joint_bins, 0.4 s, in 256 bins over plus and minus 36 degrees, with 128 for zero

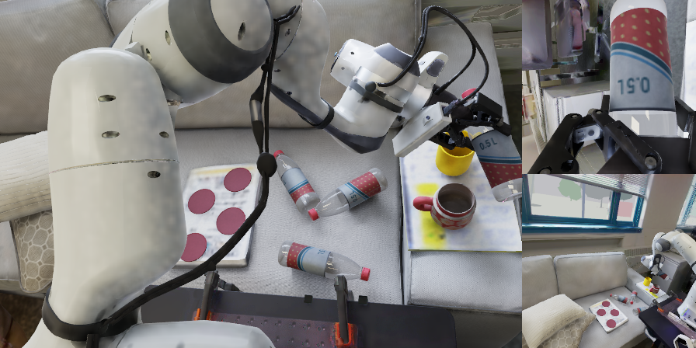R joints 9 60 -35 -101 -51 144 42, 522 -395 312, -19 -81 -55, 4 55 -83, 66. Camera 0 -212 1069, 48 30 -82, 15 -95 -26

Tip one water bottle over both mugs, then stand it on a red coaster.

127 127 129 127 126 128 129 80
